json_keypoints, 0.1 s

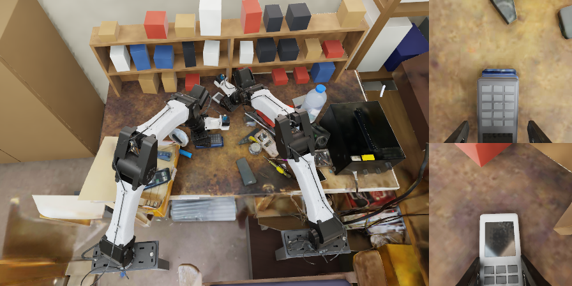R 597 -68 15, 47 44 -77, 68 -73 0, 44. L 403 19 46, -1 -33 -94, -100 0 1, 65. Camera -86 19 914, 47 -3 -88, -7 -100 -1
{"right": {"points": [541.1, -120.1, 107.4, 575.2, -44.5, 15.1, 618.9, -91.0, 15.2]}, "left": {"points": [403.7, 59.1, 159.1, 359.8, 19.1, 46.4, 445.3, 19.5, 45.4]}}

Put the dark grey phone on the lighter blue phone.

{"right": {"points": [541.1, -120.2, 107.4, 578.2, -47.6, 15.1, 616.0, -87.8, 15.2]}, "left": {"points": [397.4, 65.1, 208.9, 359.4, 19.8, 96.0, 444.8, 27.4, 96.8]}}
